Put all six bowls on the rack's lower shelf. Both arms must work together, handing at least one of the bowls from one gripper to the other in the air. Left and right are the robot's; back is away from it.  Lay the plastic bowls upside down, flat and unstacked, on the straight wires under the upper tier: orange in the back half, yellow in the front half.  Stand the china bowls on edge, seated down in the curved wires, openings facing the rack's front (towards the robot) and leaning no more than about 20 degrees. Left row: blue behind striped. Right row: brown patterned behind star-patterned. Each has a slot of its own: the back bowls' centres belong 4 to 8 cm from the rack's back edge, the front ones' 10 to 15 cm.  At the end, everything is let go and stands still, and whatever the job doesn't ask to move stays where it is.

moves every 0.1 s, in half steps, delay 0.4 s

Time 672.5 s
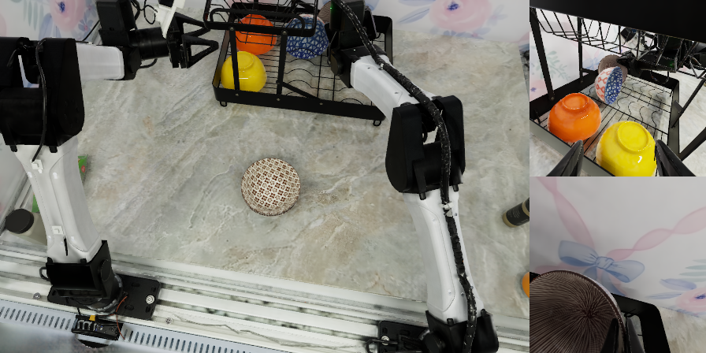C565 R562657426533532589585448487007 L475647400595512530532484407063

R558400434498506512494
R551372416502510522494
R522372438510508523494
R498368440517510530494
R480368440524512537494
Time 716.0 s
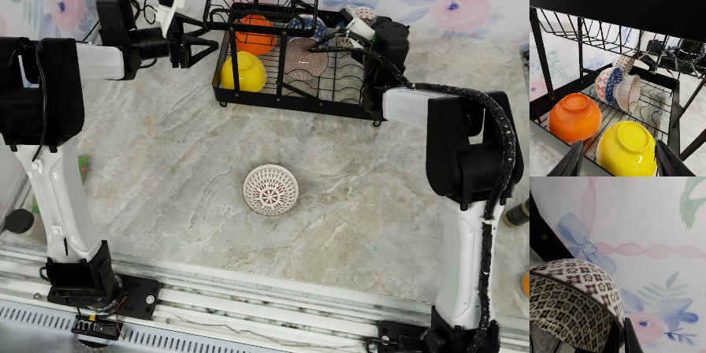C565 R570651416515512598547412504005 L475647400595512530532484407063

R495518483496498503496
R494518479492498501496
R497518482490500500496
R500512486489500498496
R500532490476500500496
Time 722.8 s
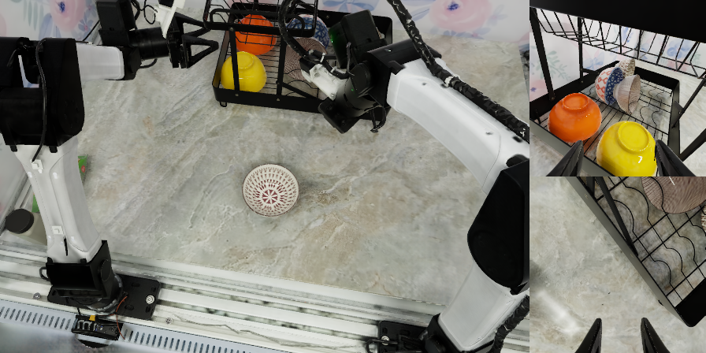C565 R541655352493594534570480569036 L475647400595512530532484407063

R457514402450504502500
R476512417458504501500
R483512420461504498500
R488510425465502498500
R484510430467502497500
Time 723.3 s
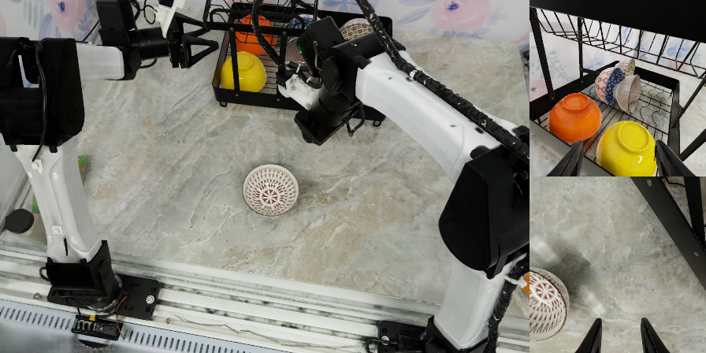C565 R528658342487598513571500570036 L475647400595512530532484407063

R485510432467500497500
R491508437469500497500
R496506440473500496500
R496504440473500496500
R494504442475500496500
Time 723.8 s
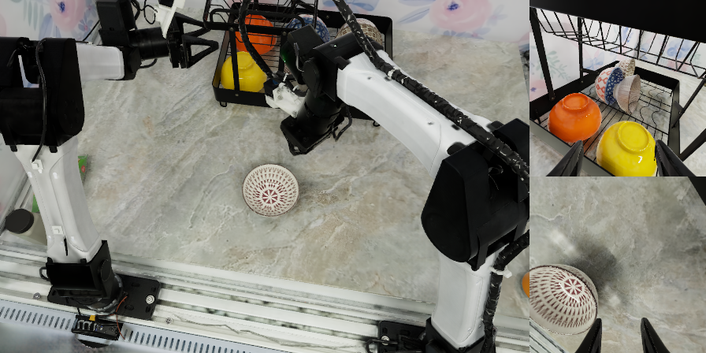C565 R523660336485599502572510568036 L475647400595512530532484407063

R494506442473498496500
R501504445477498496500
R506502448479498495500
R508498452481498495500
R510498452481498493500
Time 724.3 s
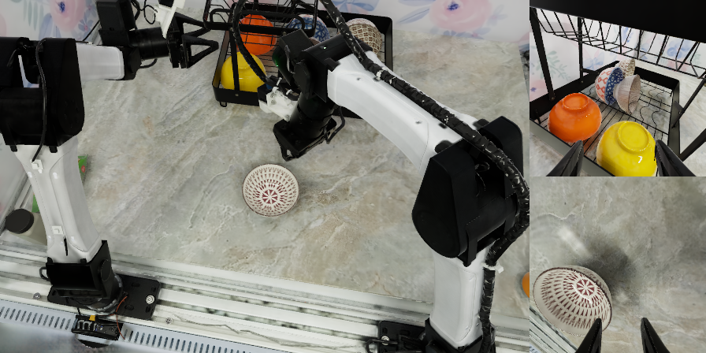C565 R519662334482598496573516567036 L475647400595512530532484407063

R510498452483498493500
R511498454483498493500
R511498458485498494500
R511498468487500494500
R512500476491500495500
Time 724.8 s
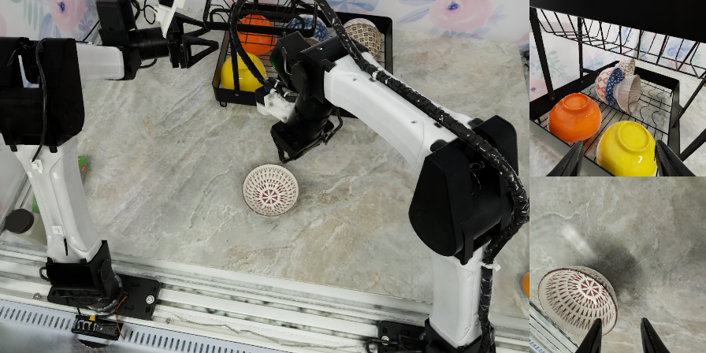C565 R519662333482598494573518566036 L475647400595512530532484407063

R510498484493500497500
R505498491
R502496498
R500496502
R498496502
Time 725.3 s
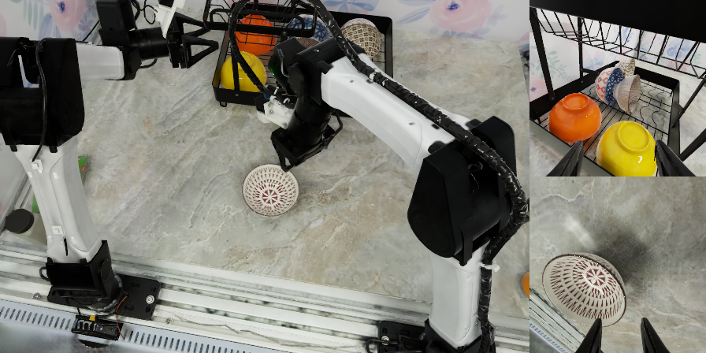C565 R520662328485598487573520565036 L475647400595512530532484407063

R498496502
R499496504
R498496502
R498496502
R498496502
R498496502
R498496502
R500496502
R500496502
R498498502
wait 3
R499522504504500499500
R497546507506500499500
R497560505506500499500
R493562507506500499500
R491550510508500499500
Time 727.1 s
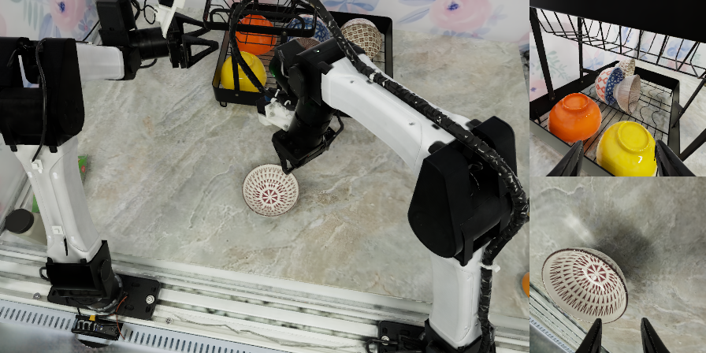C565 R520662328484598487573521565036 L475647400595512530532484407063

R492544512506502499500
R495532509504502497486
R499524508504502497486
R503520506501502496492
R504520501499502494500
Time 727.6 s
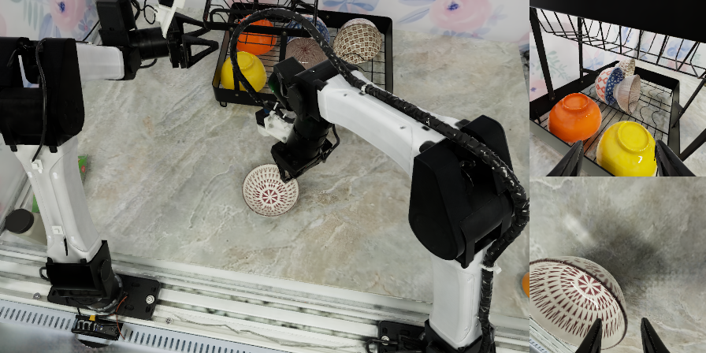C565 R519671327483598488572520566036 L475647400595512530532484407063

R504518501499502494500
R504518501499502494500
R506516501499502494478
R506516499497502494478
R506516497497502496493
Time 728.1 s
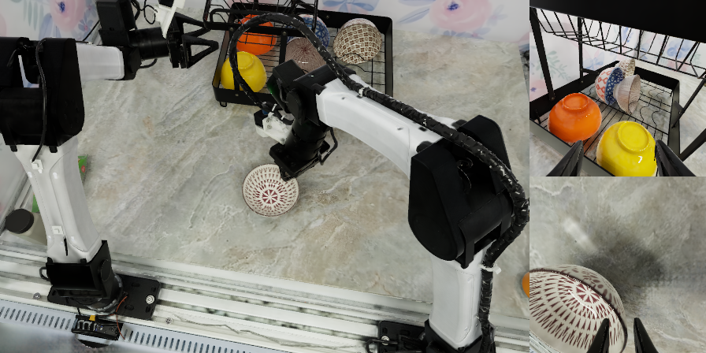C565 R518672328483598490572520567022 L475647400595512530532484407063

R506516501
R506518501499502494500
R508518501499502494500
R509496503501502494497
R511476504501502494497
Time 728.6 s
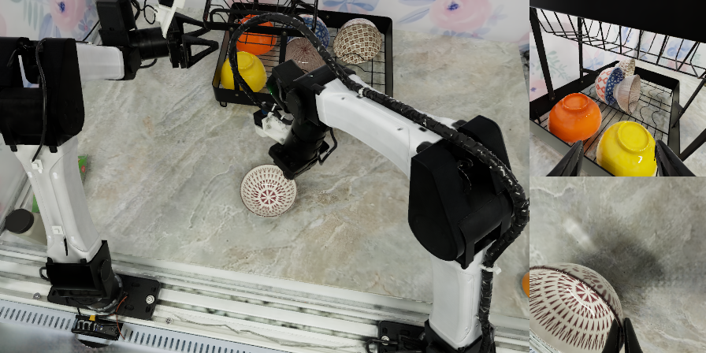C565 R518672327482598490572520566005 L475647400595512530532484407063

R524446520512500490497
R537418538526498488497
R547404553538496488497
R557394563549492490497
R562388571555490491497
R565394576559490490497
R564404579559490488497
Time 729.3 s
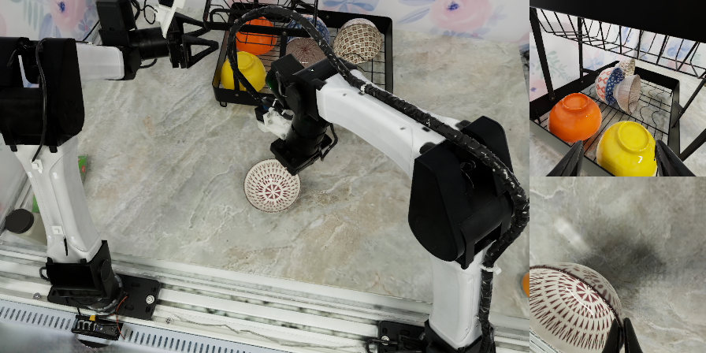C565 R521667331489599497573510568005 L475647400595512530532484407063

R562414581559490486497
R559412585561490486497
R559406589565490487497
R558398592569490489497
R557392596571490488497
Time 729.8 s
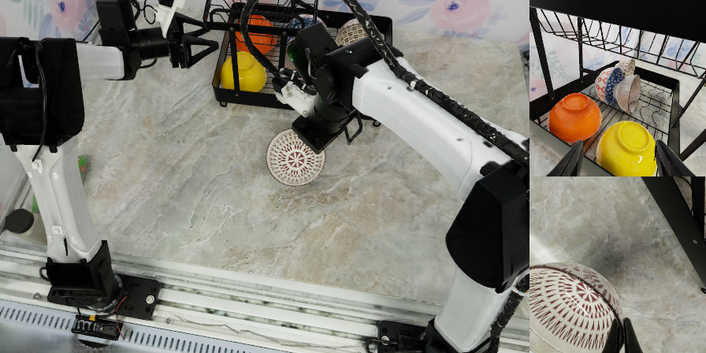C565 R533653342497597525569484571004 L475647400595512530532484407063

R555386600573490490497
R554384603575490489497
R554384605575490489497
R552382605577490489497
R533390588566494493497
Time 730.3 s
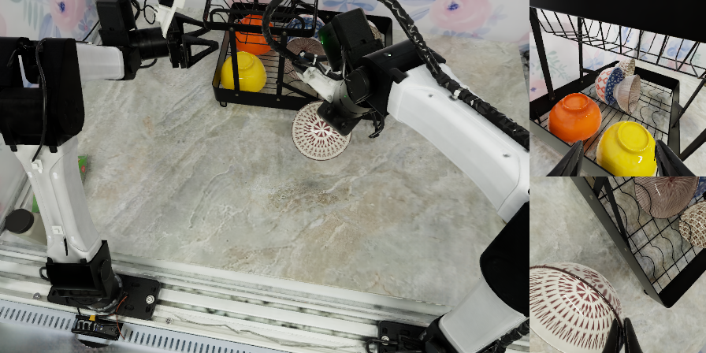C565 R544644353503586551561458567004 L475647400595512530532484407063

R531390586568494495497
R533386590572494494497
R538392593574494494497
R540392595576494493497
R536396593578494495497
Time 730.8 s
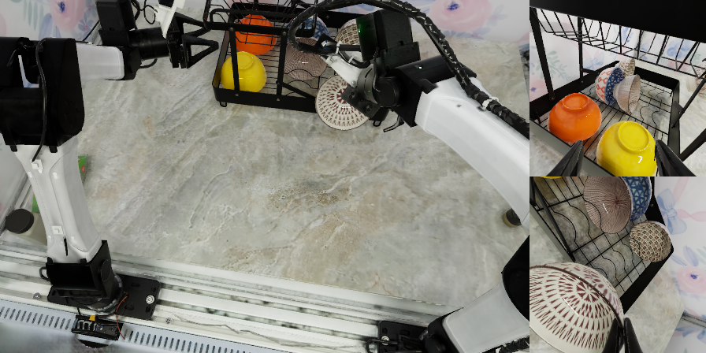C565 R554638366505570571553437557004 L475647400595512530532484407063

R527408591578492493497
R520424586574492494497
R515438581572492494497
R512440575570494492497
R512434571570496492497
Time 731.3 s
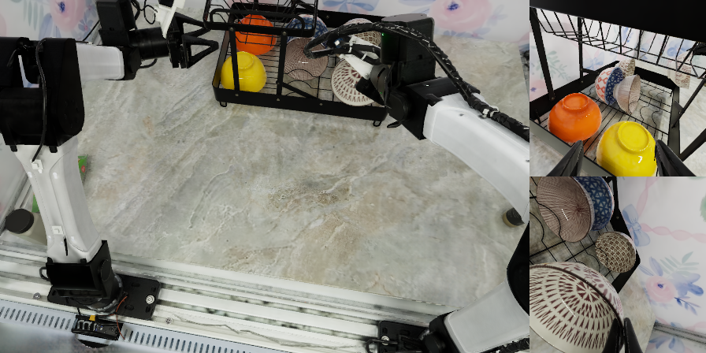C565 R562636376507549587545421541004 L475647400595512530532484407063

R509428567570498492497
R510422559566498495497
R510420549562498496497
R511418541556500497497
R510416535553500499497
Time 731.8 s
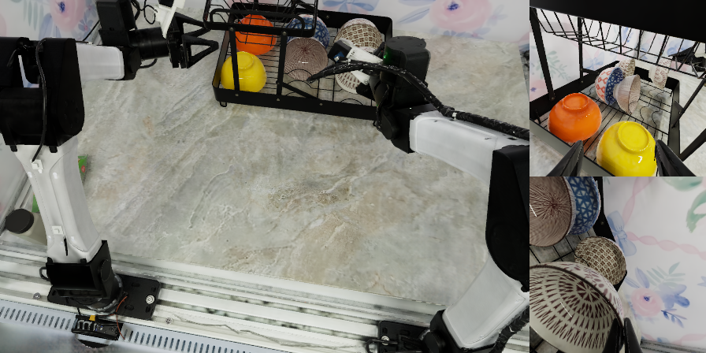C565 R564645387506532595537411527004 L475647400595512530532484407063

R509418529549502500497
R509420527545502501497
R511420527545502501497
R511420527543502501497
R513418528545502501497
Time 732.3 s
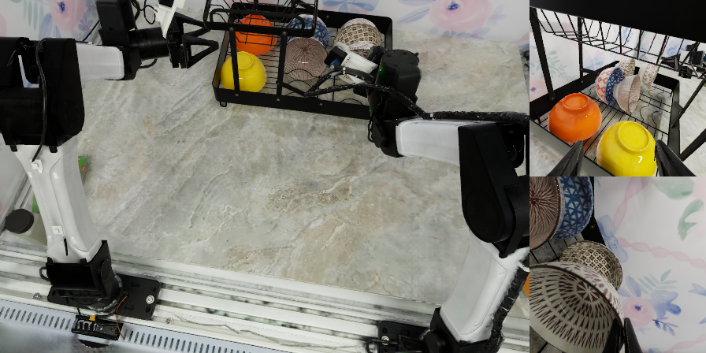C565 R565648392506519598532407517004 L475647400595512530532484407063

R512412524543502501497
R512408522539502504497
R513408520537504504497
R513410518535504504497
R511410518535504504497
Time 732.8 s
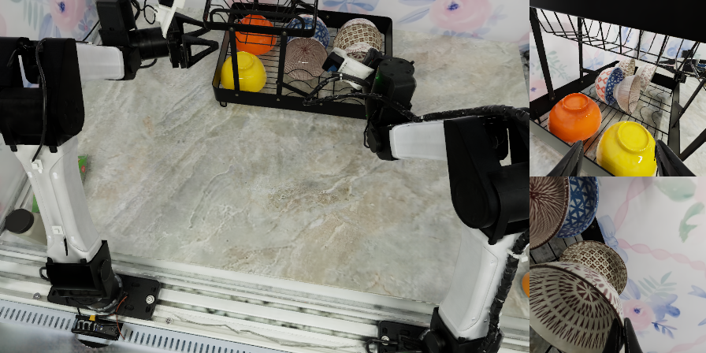C565 R564651394506514599529405512005 L475647400595512530532484407063

R511410518535504504497
R511414516533502505497
R508428509529502505497
R503446504523500504497
R498464500515500504497
